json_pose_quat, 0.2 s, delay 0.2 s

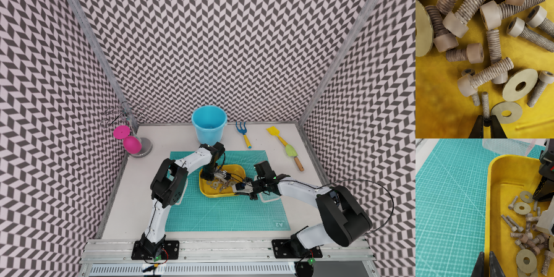R 225 -64 62, -2 79 -61, 98 14 15, 7. L 330 69 20, -1 1 -100, -95 30 1, 9. Camera -87 66 882, 63 1 -78, -1 -100 -2
{"right": {"position": [0.225, -0.064, 0.062], "rotation": [0.284, -0.564, -0.700, -0.335], "gripper": 0.007}, "left": {"position": [0.330, 0.069, 0.020], "rotation": [0.000, -0.590, 0.807, 0.006], "gripper": 0.009}}

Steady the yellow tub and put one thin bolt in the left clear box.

{"right": {"rotation": [0.283, -0.563, -0.700, -0.335], "gripper": 0.003}, "left": {"position": [0.332, 0.069, 0.079], "rotation": [-0.007, -0.594, 0.804, -0.004], "gripper": 0.004}}
